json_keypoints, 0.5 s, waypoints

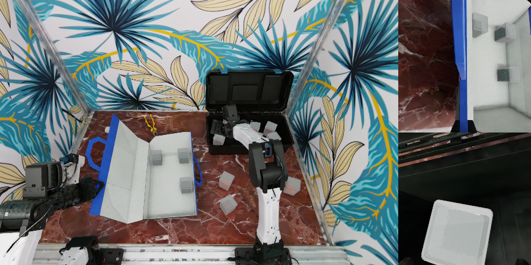R 551 -191 70, 60 13 -79, -10 -97 -23, 86. L 177 248 245, 60 -34 -73, 7 -88 47, 5. Camera -111 -66 884, 62 -1 -78, 0 -100 1
{"right": {"points": [479.5, -206.7, 164.3, 556.7, -140.0, 81.8, 546.2, -242.7, 57.3]}, "left": {"points": [105.2, 288.7, 332.5, 177.5, 236.9, 250.9, 175.8, 258.6, 239.4]}}

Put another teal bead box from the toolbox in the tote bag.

{"right": {"points": [499.1, -202.1, 148.5, 580.7, -139.9, 69.3, 570.9, -234.0, 45.4]}, "left": {"points": [105.3, 288.8, 332.4, 177.4, 239.1, 249.7, 176.0, 256.7, 240.4]}}
